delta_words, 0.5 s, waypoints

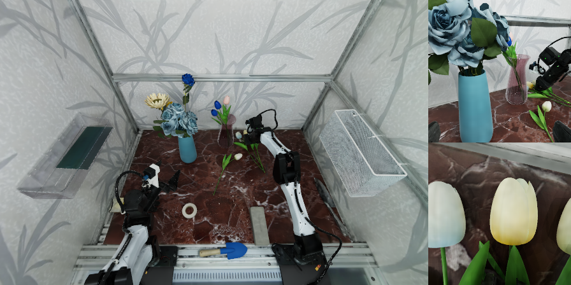R 228 865 740, -11 85 51, 97 -2 24, 14. L -191 641 392, 45 -10 89, 89 0 -45, 95. Camera 882, 0 77 64, 100 0 0

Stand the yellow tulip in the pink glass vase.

R up 1 away 1 tipaway 0 open 7 L right 0 tipaway 0
